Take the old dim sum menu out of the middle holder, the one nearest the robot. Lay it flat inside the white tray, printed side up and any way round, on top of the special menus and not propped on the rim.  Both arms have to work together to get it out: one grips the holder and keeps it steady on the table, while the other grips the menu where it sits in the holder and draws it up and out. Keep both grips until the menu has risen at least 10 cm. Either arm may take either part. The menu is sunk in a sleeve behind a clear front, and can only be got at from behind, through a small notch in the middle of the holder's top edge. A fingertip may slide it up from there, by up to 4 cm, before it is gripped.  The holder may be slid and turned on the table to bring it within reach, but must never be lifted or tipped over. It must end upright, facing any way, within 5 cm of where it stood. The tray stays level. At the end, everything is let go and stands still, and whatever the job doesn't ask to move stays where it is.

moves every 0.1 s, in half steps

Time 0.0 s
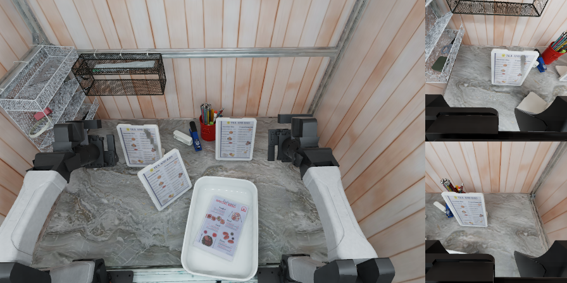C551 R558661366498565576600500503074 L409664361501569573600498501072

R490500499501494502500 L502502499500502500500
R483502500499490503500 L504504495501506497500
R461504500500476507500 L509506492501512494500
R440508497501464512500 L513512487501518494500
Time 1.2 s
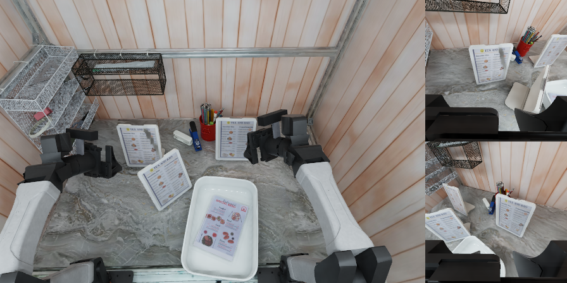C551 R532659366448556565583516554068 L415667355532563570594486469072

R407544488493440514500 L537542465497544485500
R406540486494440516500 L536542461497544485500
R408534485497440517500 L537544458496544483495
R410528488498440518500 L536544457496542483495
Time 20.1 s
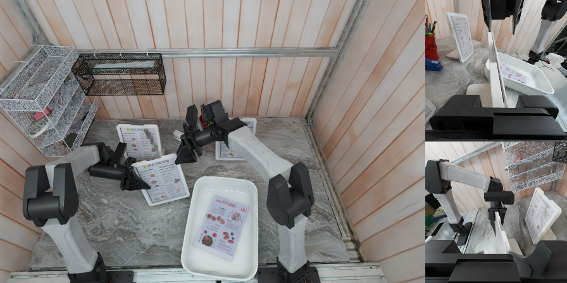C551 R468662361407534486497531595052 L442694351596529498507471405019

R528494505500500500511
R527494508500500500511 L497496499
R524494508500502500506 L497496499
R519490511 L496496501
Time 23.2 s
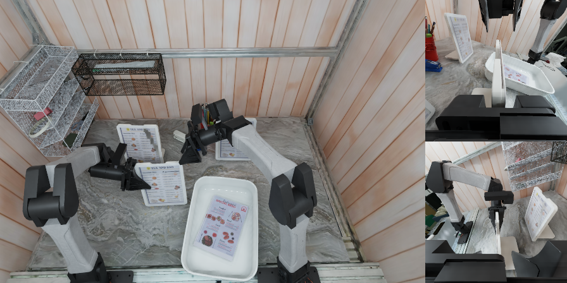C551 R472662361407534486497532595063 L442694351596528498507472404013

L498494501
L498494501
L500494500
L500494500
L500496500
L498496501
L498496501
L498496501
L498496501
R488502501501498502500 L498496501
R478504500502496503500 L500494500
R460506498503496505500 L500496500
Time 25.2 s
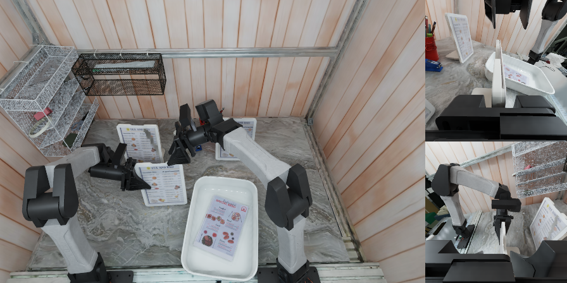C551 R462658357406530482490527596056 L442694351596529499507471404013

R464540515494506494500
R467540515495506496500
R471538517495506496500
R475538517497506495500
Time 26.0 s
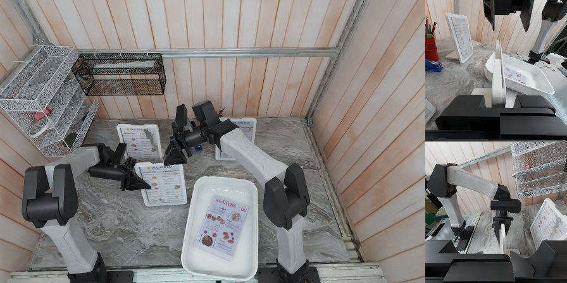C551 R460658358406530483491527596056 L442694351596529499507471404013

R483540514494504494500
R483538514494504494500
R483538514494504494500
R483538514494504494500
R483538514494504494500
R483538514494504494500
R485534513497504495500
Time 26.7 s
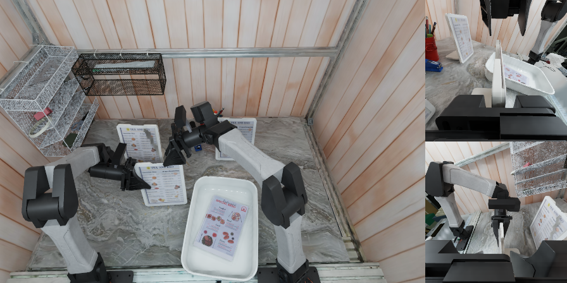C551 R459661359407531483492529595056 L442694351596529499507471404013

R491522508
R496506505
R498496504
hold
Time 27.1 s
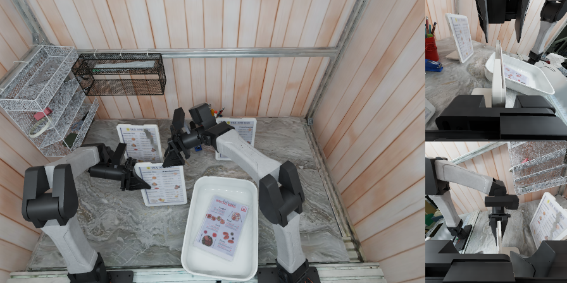C551 R458663359407532483493529595056 L442694351596529499507471404013

hold
hold
R492500498501500502494 L500504500
R485504496500500500494 L500506500
R477508491500500500490 L500506500
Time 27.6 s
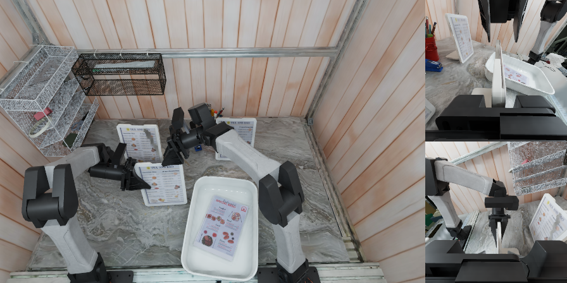C551 R457663359407532484493529596047 L442694351596529499507471404013

R474512491 L500506500
R474514493 L500506500
R479516497 L500506500
R486516500 L500506500
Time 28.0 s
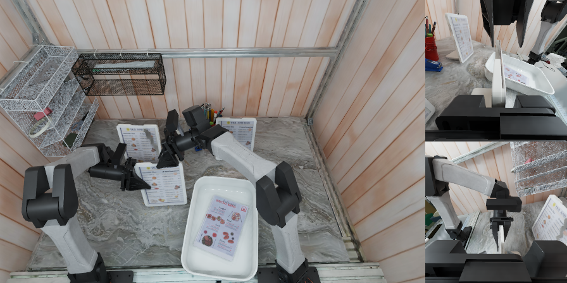C551 R453664357407532483492529596043 L442694351596529499507471405013

R487514502 L500506500
R486514500 L501504502
R484514498 L501504502
R489514498 L501504502
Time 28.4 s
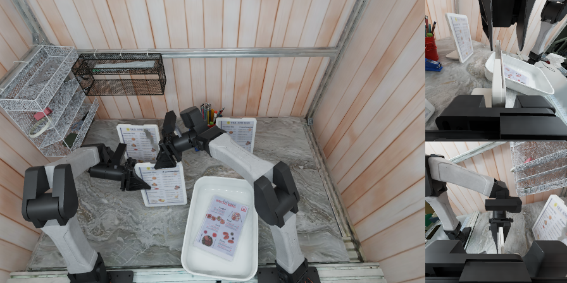C551 R451665357407532483493529596043 L442694351596529499507471405013

R494510499 L501504502
R498508501 L501504502
R499510503 L501504502
R500510500 L501504502
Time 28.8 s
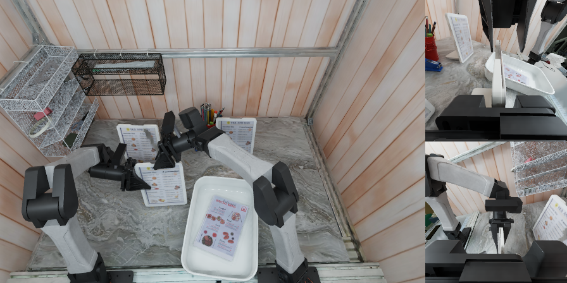C551 R450665357407532484493528596043 L442694351596528499507471404013

R500510500 L501504502
R500510500
R500510500
R500510500
R500510500
R500510500
R500510500
R500510500
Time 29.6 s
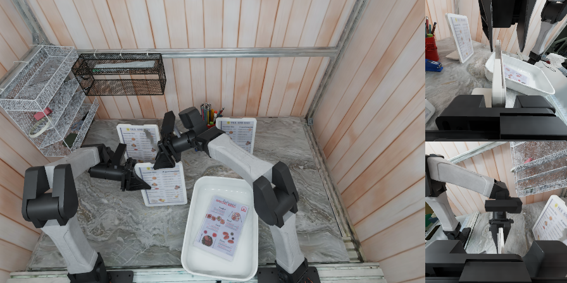C551 R450665357407532484493528596043 L442694351596528499507472404013

R500510500499498498481
R502508499499498498481
R502506499499498498491
R502500499500498500508
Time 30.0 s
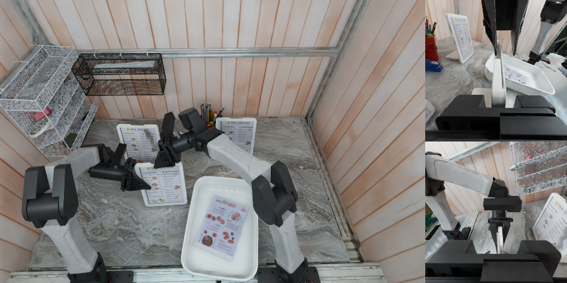C551 R450666357407532483493529595026 L442694351596528499507472404013

hold
R503498498
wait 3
R499502496499498498500
R497508495
R496514493498498497500
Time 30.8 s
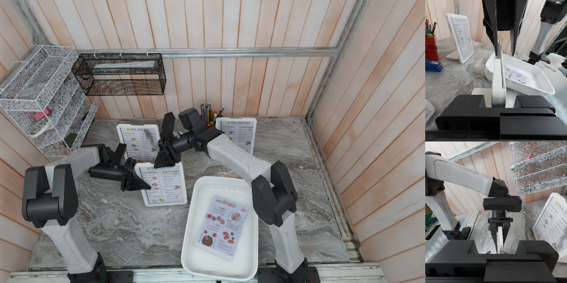C551 R450667357407533483493529595023 L442694351596528499507472404013

R494518492495496496500
R493520490495496496500
R494514492
R497514492
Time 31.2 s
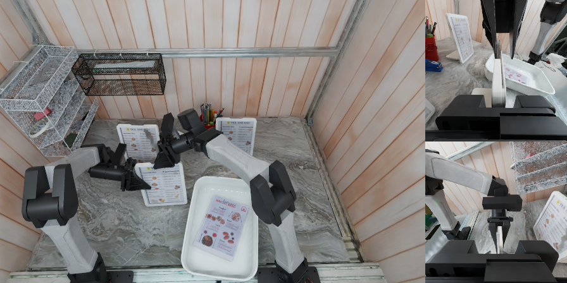C551 R449668357407533483493530595023 L442694351596528499508472404013

R497514492
R499514491
R499514491
R499514491
R499514491
R498514489
R499514491
R499512491
R499512491
R499512491
R501512490
R501512490498498497486
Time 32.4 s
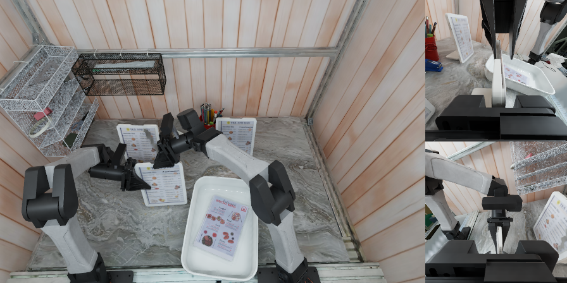C551 R449668357407533483493530595019 L442694351596528499508472404013

R501512490498498497486
R501512490497498495495
R501512487495498496505
R501510490
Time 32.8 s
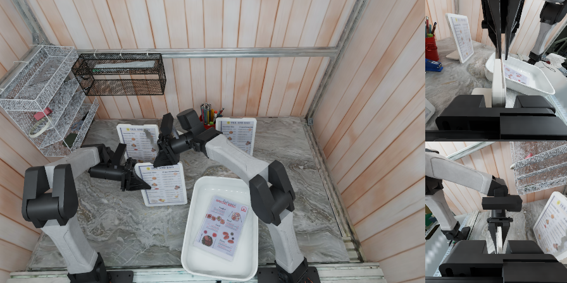C551 R449668357407533483493529595007 L442694351596528499508471404013

R501512490
R501512490
R502506482
R504502473
R503500469
R504498463
R505496461
R504492459
R504486463495498496500
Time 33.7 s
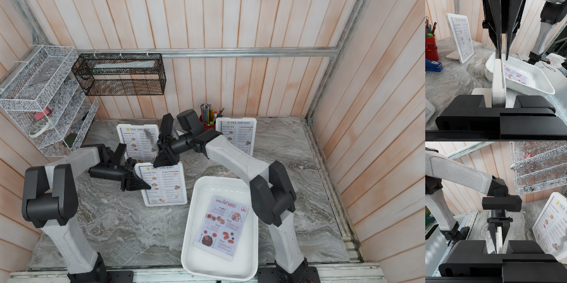C551 R448668357407533484493528596007 L442694351596528499508471404013

R505478465493496497500
R505470468493496497500
R503460472493496497500
R503454476493496497500
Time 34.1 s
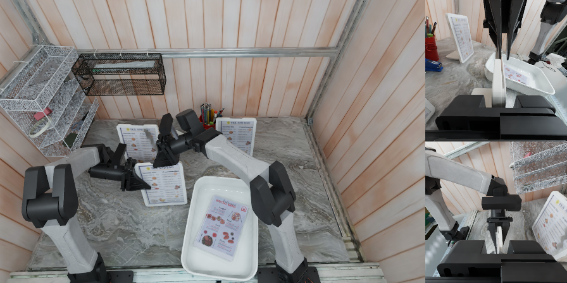C551 R448667357408535485495529596009 L442694351596528499508471404013

R503448479494494499500
R503450479494494502500
R504458478494492502500
R505466475494492502500
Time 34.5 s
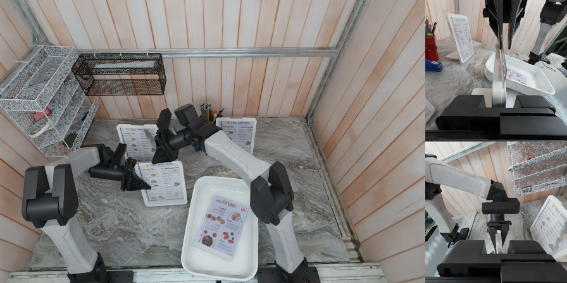C551 R448664358408536486497529596009 L442694351596528499508471404013

R505468475492492503500
R506468477495492503492
R504466478496492505492
R505464475494490506500
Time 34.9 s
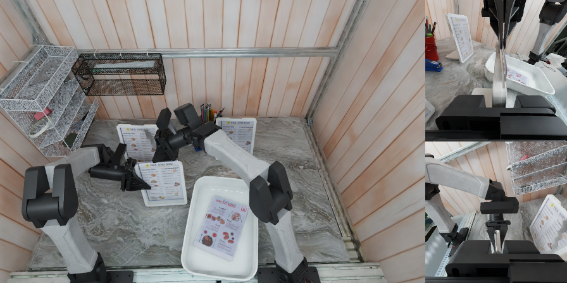C551 R448664359408537486497529596000 L442694351596528499507471404012

R504462478494490506500
R504464485494490506500
R503464491494490506500
R504468495494490506500
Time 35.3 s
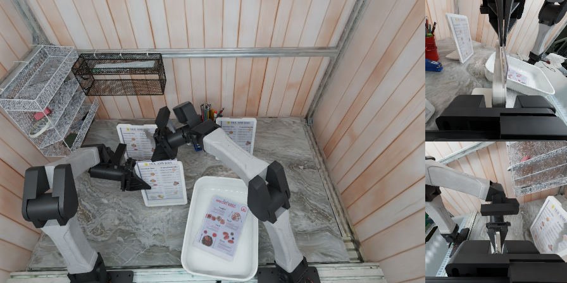C551 R447662359408536485496530595000 L442694351596528499507471404012

R507472496496492505500
R510478501496494505500
R512482504498496504500
R510482508498494504500
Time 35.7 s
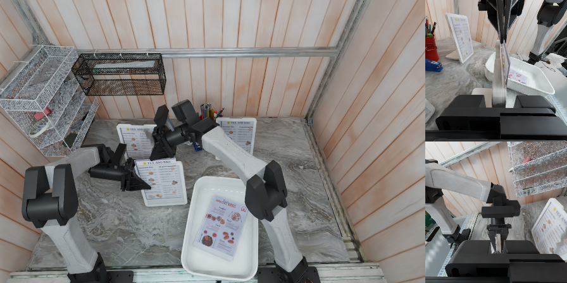C551 R446661360408536483494531595000 L442694351596528499507471404012

R510484508498496504500
R512484507
R515488504
R515488504
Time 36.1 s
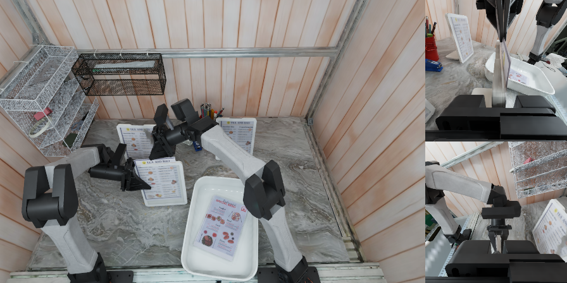C551 R446661360408535481493531595000 L442694351596528499507471404012

R515488504
R515488504
R513488505
R512488504
R509490503
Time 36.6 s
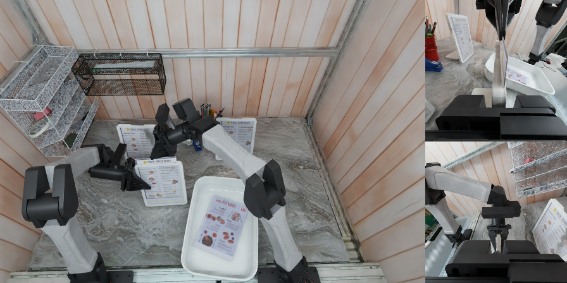C551 R447661360408534481492532594000 L442694351596528499508471404012

R506490501
R506490501
R506490501
R506490501
R506490501
R506490501
R506490501
R506490501
R506490501
R506490501
R508482504502500503500
R509474506502502506500
R513456513503504515500
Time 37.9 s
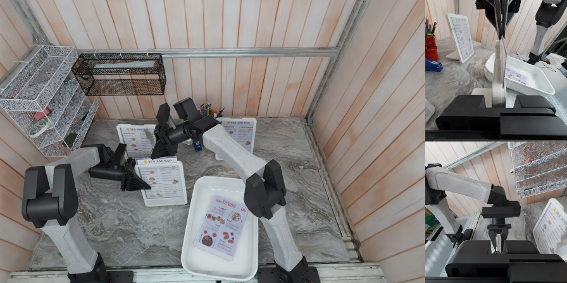C551 R448660360408533480492533594000 L442694351596528499508471405012

R516436516505508521500
R517416522505510525500
R519394528510514529500
R518378531511512531500
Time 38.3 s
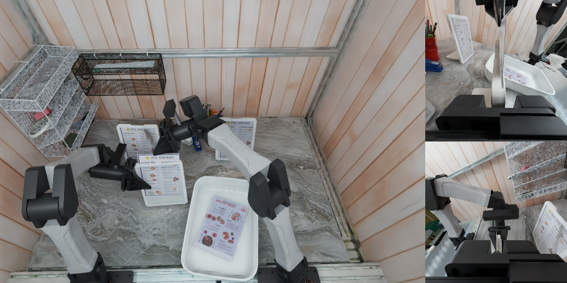C551 R450656363405527482492536593000 L442694351596528499508471404012

R520372530513512530500
R520372530512510528500
R521372527512510525500
R523364528513510527500
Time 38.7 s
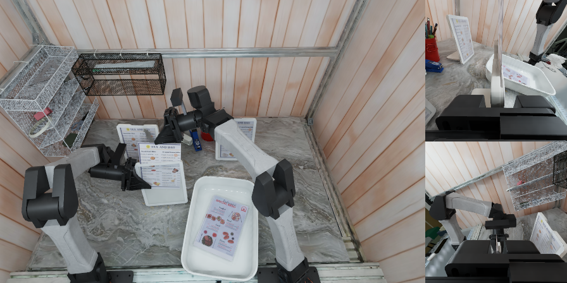C551 R453645367403519485493535593001 L442694351596528500508472404013

R528366527513510527500
R531374525512510528499
R537376523510510529499
R544374523511512531499
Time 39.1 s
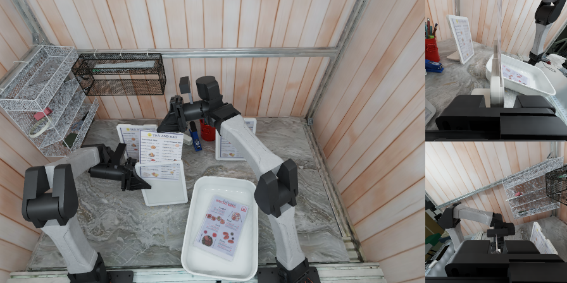C551 R456636371401511487492537593001 L442694351596527500508472404013

R551368521513512534499
R552358523515514533499
R547356519517512532500
R533356514515510526500
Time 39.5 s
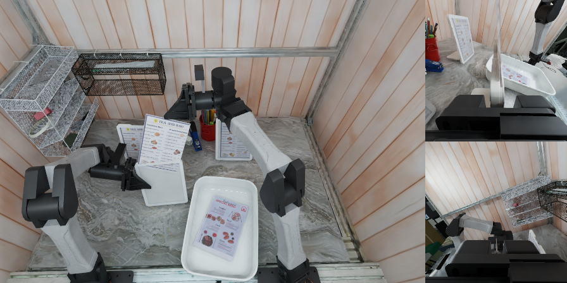C551 R463625376400501491492537593000 L442694351596528500508472404013

R523352513516508523500
R514374510515506519500
R505428511502504511500
R494494516488502501500
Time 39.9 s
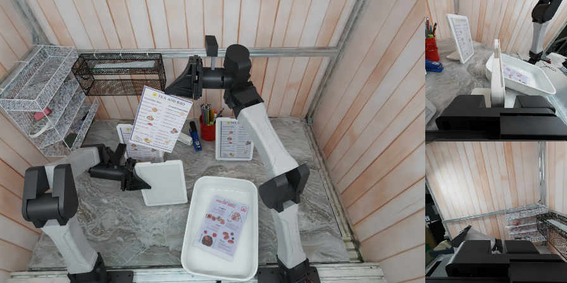C551 R467601375401490493491520598000 L442694351596528499508472404013

R488526522481502496500
R489534519479502495500
R495522513483502497500
R497510507489502498500
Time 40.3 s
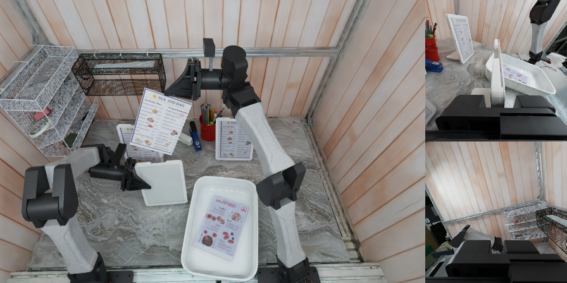C551 R466605377401492493491525596000 L442694351596528499508472404013

R496504505491502501500
R496504505493502500500
R496504505493502500500
R497504507493502500500
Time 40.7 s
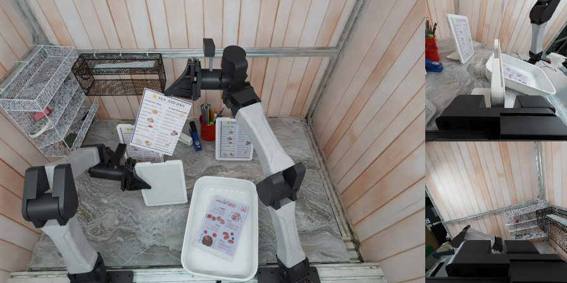C551 R466605377401492493491526596000 L442694351596528499508472404013

R497504507493502500500
R497504507493502500500
R497504507493502500500
R496504505493502500500
R497504507
R497504507
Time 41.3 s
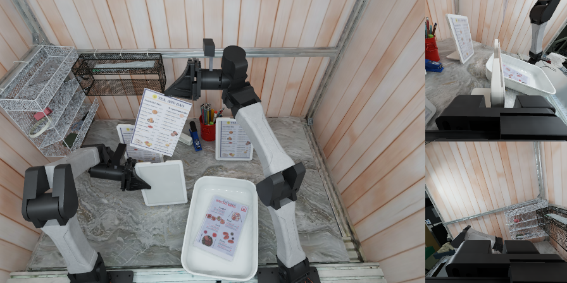C551 R466605377401492493491528596000 L442694351596528499508472404013

R497504507
R497504507
R497504507
R502508503491506497500 L500500500500500500514
R509514499482510491500 L500500500500500500510
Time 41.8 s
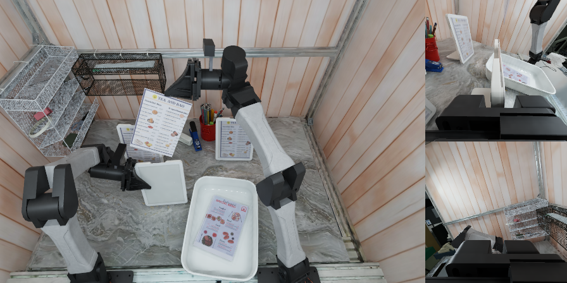C551 R466605377400492494492530595000 L442694351596529499508472404019

R519518489473516485500 L500500500500500500530
R532518479467522479500 L501496502501500497517
R545516463467526476500 L495490503502498496528
R554506452469526475500 L489486502502496496512
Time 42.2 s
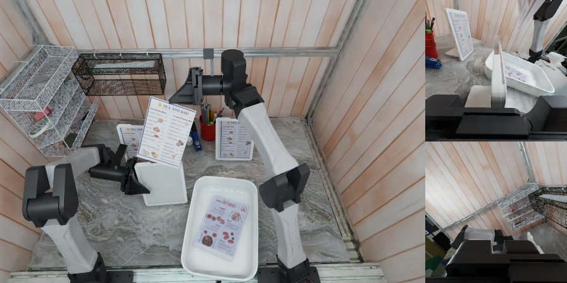C551 R469612377400503502503549587000 L441695350595530498508470405054

R560508445470528474500 L471476503503492498516
R562518449471528471500 L452470504506488498500
R562542453469528468500 L435460500508478502500
R563560458465528466500 L430450499509472503500
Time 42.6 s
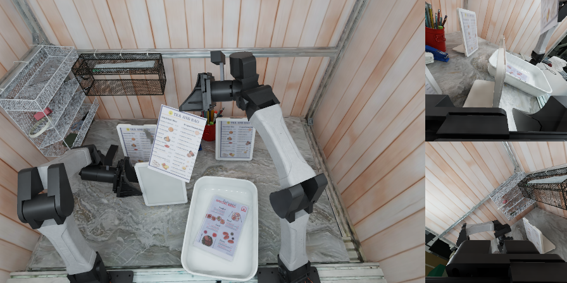C551 R477615370402517512520561577000 L433694350595531505516466407063

R564576459464528464500 L432442493513466505500
R566578458465528463500 L436436480510460508500
R550552466479522473500 L460450484508470504500
R549546465480522475500 L462460494509470506500
